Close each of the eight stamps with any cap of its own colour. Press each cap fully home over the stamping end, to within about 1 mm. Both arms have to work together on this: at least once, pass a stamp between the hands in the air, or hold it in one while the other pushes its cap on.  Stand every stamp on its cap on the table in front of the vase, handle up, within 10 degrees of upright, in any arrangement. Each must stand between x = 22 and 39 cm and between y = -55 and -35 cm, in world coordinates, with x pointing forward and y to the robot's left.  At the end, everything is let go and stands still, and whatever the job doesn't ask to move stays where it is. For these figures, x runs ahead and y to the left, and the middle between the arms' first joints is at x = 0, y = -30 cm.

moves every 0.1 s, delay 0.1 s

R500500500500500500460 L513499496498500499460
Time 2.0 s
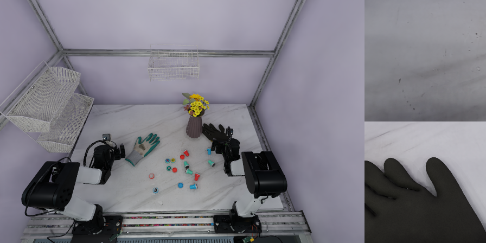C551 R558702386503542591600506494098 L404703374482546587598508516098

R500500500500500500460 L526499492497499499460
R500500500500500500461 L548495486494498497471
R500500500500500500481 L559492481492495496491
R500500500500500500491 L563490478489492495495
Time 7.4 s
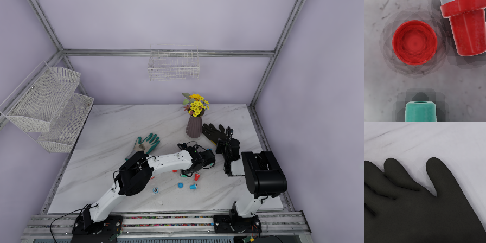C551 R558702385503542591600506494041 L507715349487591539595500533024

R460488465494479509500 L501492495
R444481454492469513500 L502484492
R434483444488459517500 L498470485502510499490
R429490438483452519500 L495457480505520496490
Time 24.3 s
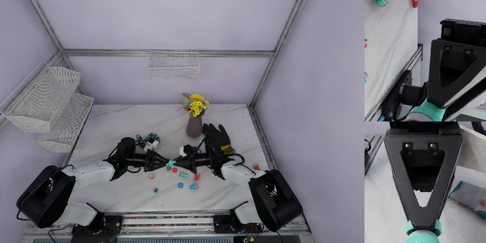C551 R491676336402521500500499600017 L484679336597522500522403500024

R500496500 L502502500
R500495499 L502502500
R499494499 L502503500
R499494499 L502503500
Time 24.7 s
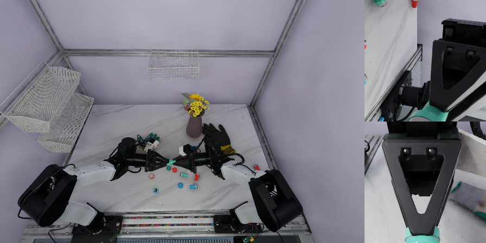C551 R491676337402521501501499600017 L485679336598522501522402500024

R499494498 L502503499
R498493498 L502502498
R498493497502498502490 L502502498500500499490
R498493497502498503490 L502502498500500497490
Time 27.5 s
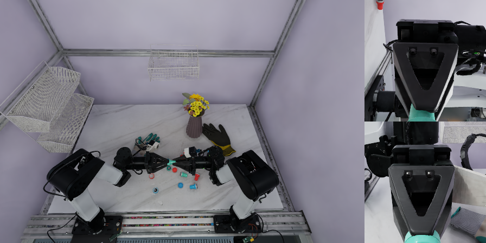C551 R490677337400499501501499600017 L485679336600499501499400499024

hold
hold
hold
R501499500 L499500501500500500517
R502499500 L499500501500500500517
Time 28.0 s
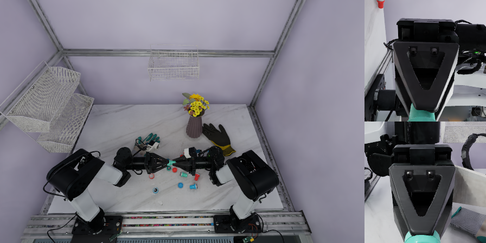C551 R490677337400499500500499600017 L485679336600500501500400499025

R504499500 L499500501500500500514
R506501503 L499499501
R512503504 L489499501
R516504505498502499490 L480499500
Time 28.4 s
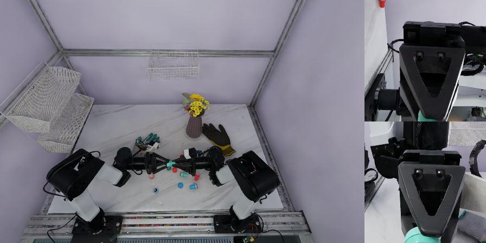C551 R490676334400498497497497600017 L485679336600500500500400500040

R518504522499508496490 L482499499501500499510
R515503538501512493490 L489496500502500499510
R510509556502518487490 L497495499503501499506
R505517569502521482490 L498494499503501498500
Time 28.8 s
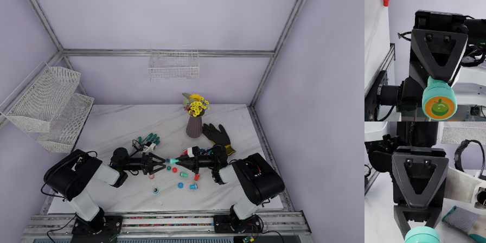C551 R494674341400501503503492600017 L481680336600501501501400502049

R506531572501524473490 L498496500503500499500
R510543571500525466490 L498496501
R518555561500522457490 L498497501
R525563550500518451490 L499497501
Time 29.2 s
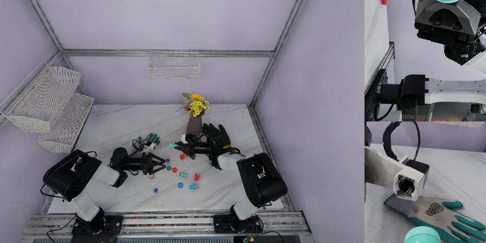C551 R492676362405521524520478596017 L481679336600500500500400500049

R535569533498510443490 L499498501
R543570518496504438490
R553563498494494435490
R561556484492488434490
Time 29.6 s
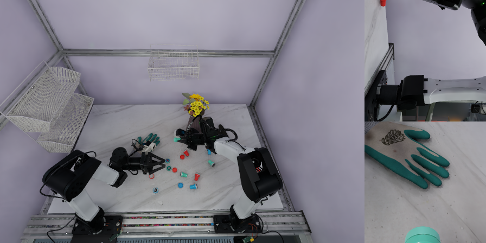C551 R498687374429561534511462592017 L481679336600500501500400499049

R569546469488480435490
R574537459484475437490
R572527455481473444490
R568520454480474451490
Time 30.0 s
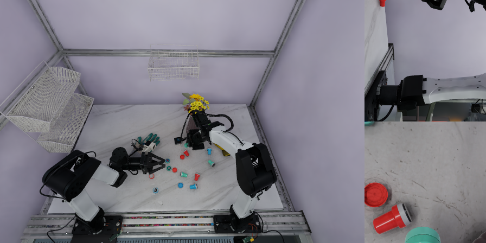C551 R512694368467592521472469591017 L481679336600500501500400499049

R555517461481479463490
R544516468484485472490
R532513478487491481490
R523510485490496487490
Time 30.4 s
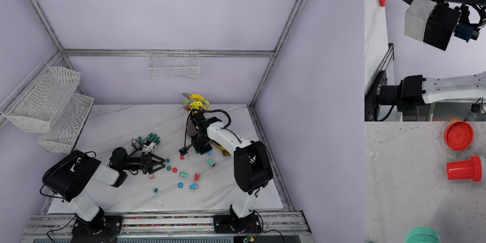C551 R522697361490599509450488586017 L481679336600500501500400499049

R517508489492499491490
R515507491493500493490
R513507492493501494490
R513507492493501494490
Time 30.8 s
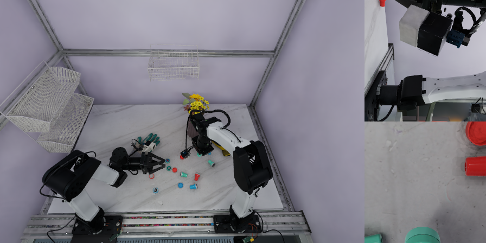C551 R524698360493600507448490585017 L481679336600500501500400499049

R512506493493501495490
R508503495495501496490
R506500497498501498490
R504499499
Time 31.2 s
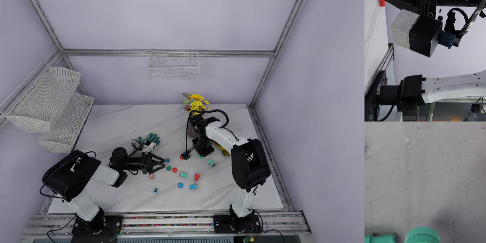C551 R526699358498600502447497585017 L481679336600500501500400499049

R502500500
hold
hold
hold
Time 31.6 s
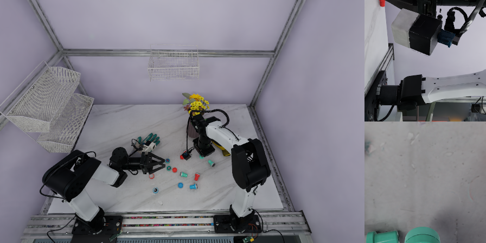C551 R526699358498600501448498585017 L481679336600500501500400499049

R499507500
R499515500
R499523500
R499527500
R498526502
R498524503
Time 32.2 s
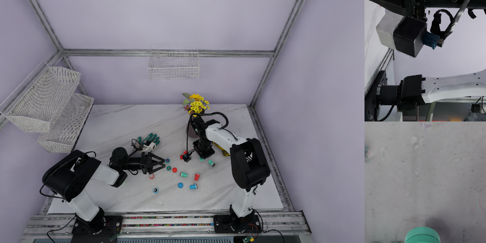C551 R527705357498600501448498585017 L481679336600500501500400499049

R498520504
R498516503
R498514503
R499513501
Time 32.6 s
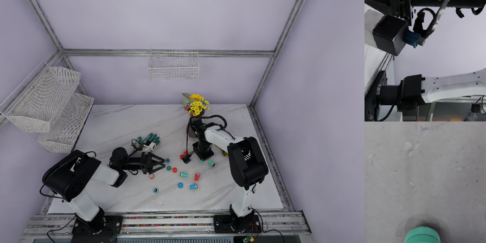C551 R526709358498600502448497585017 L481679336600500501500400499049

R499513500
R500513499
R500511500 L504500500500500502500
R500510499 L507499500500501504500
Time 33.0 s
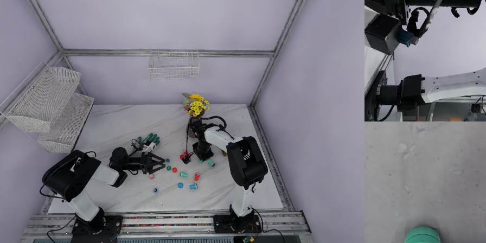C551 R526710358498600502448497585017 L481679336600500501500400499049

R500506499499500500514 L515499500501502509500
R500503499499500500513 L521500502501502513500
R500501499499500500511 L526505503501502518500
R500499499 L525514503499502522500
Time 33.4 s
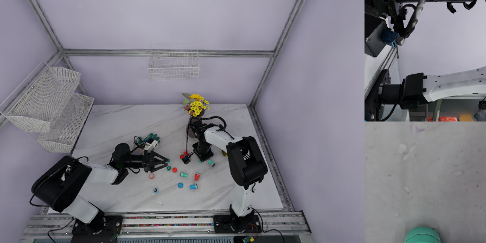C551 R526710358498600502448497585028 L486674335600506497506401492049

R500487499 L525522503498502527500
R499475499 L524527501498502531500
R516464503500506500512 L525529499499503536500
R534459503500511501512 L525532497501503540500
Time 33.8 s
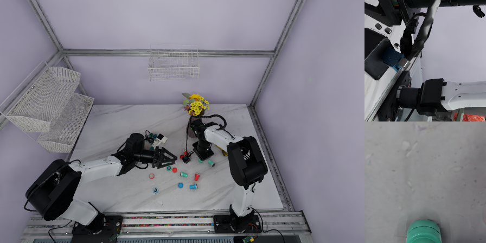C551 R527706359498600501449498586034 L496674337596528495527405487049

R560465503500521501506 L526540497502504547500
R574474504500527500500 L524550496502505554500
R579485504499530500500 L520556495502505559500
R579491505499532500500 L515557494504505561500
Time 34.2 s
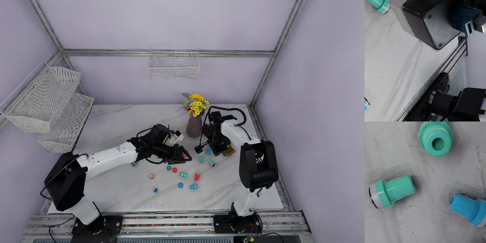C551 R550698362498600502475498597040 L512678339577563492560424477049

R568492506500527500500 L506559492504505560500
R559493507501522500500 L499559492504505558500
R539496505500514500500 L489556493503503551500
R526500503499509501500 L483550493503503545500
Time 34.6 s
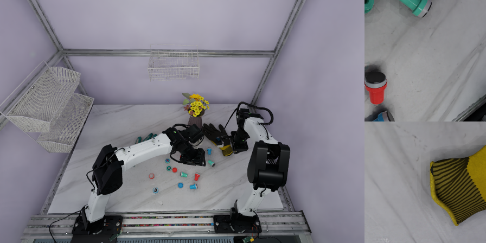C551 R573695364499600504504496600040 L524690339541591494585460467049

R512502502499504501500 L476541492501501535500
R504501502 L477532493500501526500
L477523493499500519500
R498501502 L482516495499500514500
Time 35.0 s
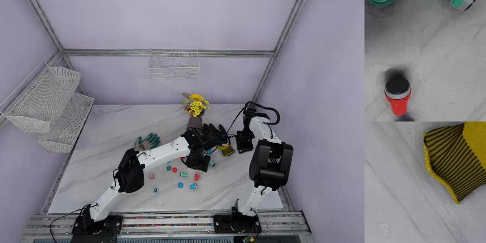C551 R576695364499600503507497600040 L522698337519598495591480464049

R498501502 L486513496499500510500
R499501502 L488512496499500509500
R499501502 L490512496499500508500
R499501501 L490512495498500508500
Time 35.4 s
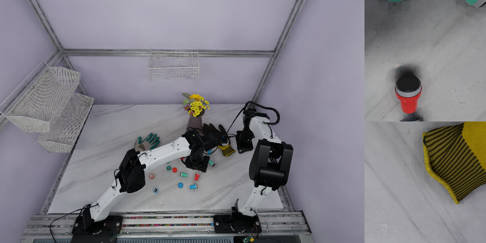C551 R576695365499600503507497600040 L521698337517598496592483464049

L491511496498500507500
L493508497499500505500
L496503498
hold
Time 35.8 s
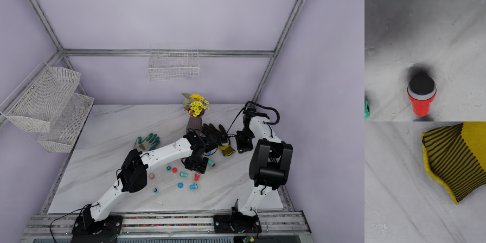C551 R576695365499600503507497600040 L519701337511599495593488465049

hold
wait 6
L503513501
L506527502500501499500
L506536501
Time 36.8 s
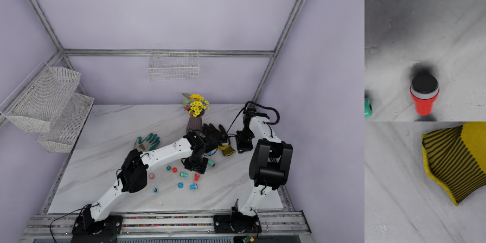C551 R576695365499600503507497600040 L518703337510599495593488464049

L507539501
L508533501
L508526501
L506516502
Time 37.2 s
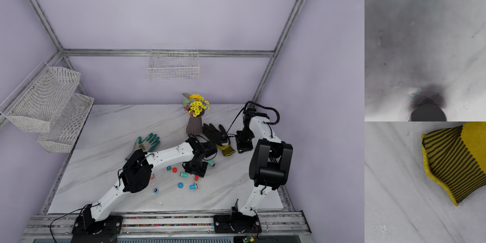C551 R576695365499600503507497600040 L519713336510599494593489464049

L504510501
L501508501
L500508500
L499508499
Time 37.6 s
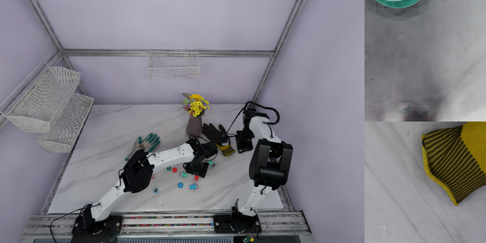C551 R576695365499600503507497600040 L521713337511599495592488464049

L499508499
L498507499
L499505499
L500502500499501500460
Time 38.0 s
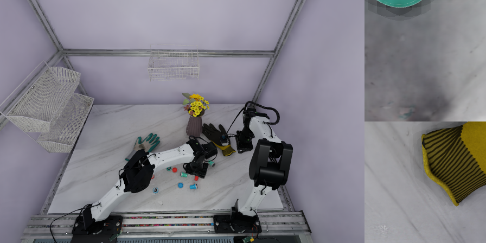C551 R576695365499600503507497600040 L520715337511599495592488464049

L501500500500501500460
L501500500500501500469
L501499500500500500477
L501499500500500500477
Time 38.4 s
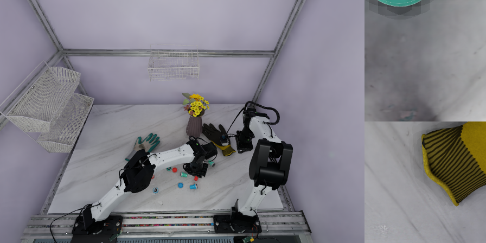C551 R576695365499600503507497600040 L520716337510599495592488463025

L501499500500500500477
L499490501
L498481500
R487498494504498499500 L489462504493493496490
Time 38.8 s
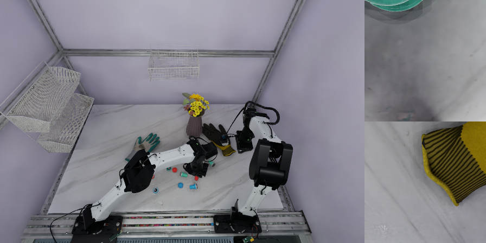C551 R576695365499600503507497600040 L521714337511599495592488463025

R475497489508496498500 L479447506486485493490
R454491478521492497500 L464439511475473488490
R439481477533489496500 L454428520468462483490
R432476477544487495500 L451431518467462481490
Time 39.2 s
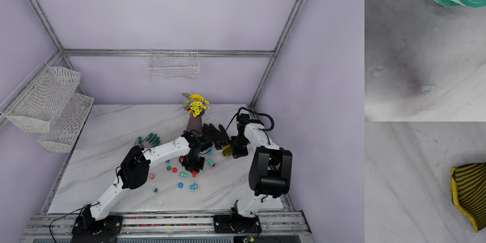C551 R563697354499599512496488599040 L512704342520596480596477485025

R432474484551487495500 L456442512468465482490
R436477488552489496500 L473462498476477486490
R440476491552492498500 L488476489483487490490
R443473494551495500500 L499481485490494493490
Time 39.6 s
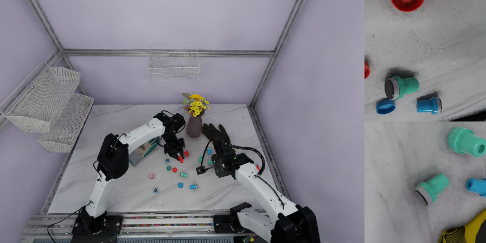C551 R538694340493584553467448579040 L499695348539586467592467523025

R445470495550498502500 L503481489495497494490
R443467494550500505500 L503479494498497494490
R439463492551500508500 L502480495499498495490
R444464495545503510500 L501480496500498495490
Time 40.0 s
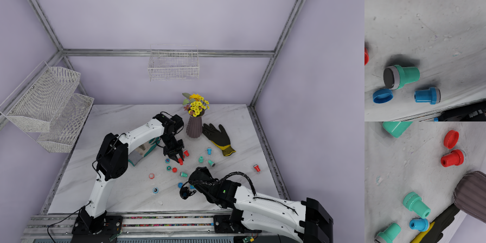C551 R516693331480557580449425541040 L499695346541583464591466525025

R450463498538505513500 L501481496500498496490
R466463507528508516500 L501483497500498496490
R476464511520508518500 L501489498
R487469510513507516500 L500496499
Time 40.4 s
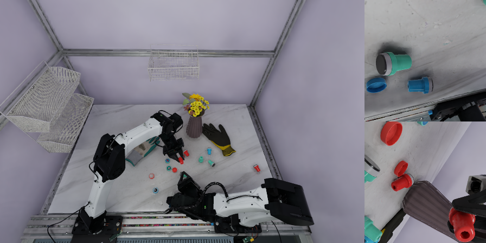C551 R503691329478534591449416519040 L500690345545582465589462526025

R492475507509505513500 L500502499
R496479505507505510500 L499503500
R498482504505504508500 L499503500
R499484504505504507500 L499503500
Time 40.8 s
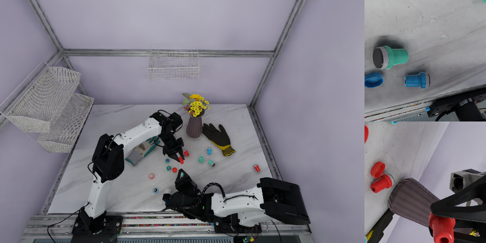C551 R502688330478530593453413516040 L500690345546582464589462527025

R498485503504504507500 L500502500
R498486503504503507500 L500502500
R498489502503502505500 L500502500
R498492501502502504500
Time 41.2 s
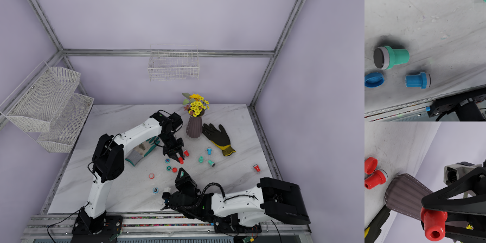C551 R502686331479526594457411515040 L500690345546582464589462527025

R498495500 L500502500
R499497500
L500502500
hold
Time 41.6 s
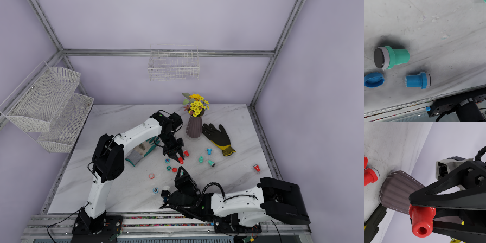C551 R501684331480524595458410514040 L500690345545582464589462527025

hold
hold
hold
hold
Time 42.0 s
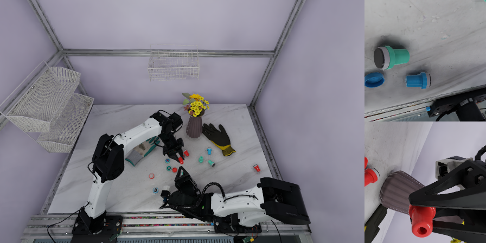C551 R501684331480524595459410514040 L500690345545582464589462527025

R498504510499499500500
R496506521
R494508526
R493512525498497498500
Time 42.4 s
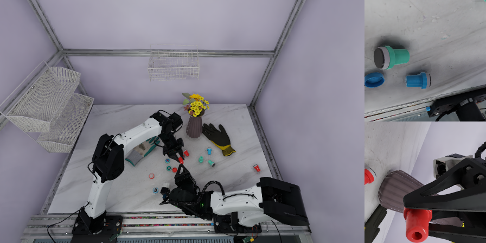C551 R501684337483524596461409516040 L500690345545582464589462527025

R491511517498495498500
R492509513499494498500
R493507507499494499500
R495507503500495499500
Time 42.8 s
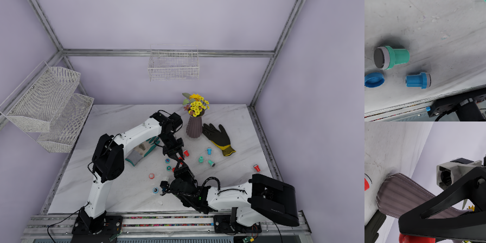C551 R500685342481525595461409516040 L500690345545582464589462527025

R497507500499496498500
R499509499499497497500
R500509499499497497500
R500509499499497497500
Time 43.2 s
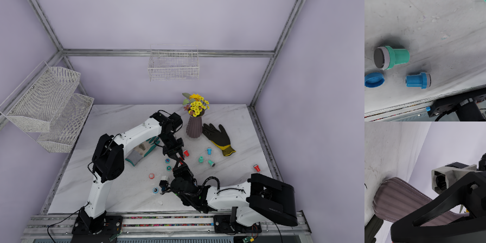C551 R499685342480524595461409515040 L500690345545582464589462527025

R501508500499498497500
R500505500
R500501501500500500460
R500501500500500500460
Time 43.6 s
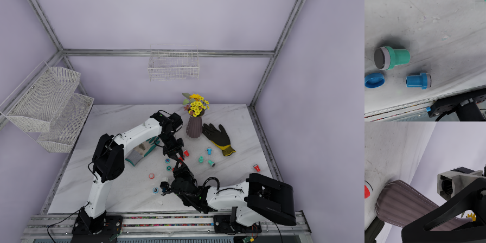C551 R499687342479526594458411515017 L500690345545582464589463527025

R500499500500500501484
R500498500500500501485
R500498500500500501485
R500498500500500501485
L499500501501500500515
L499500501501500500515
